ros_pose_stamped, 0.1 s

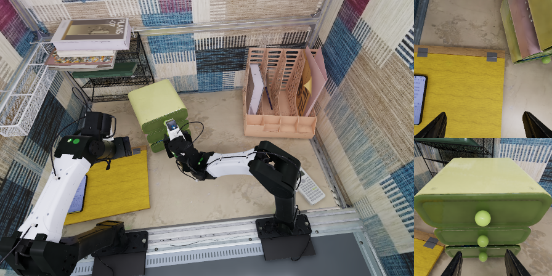R 352 85 188, 90 35 -26, 37 -93 0, 46. L 275 283 227, 48 8 -88, 17 -99 0, 84. Camera -150 -21 901, 55 -3 -84, -10 -100 -2
right_pose: {position: {x: 0.3522, y: 0.0848, z: 0.1880}, orientation: {x: -0.781, y: -0.150, z: -0.596, w: 0.112}}
right_gripper: {position: 0.0461}
left_pose: {position: {x: 0.2748, y: 0.2826, z: 0.2267}, orientation: {x: -0.965, y: -0.080, z: -0.249, w: 0.022}}
left_gripper: {position: 0.0844}

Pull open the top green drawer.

right_pose: {position: {x: 0.3819, y: 0.1008, z: 0.1865}, orientation: {x: -0.783, y: -0.156, z: -0.592, w: 0.111}}
right_gripper: {position: 0.0463}
left_pose: {position: {x: 0.2748, y: 0.2826, z: 0.2267}, orientation: {x: -0.965, y: -0.080, z: -0.249, w: 0.021}}
left_gripper: {position: 0.0830}
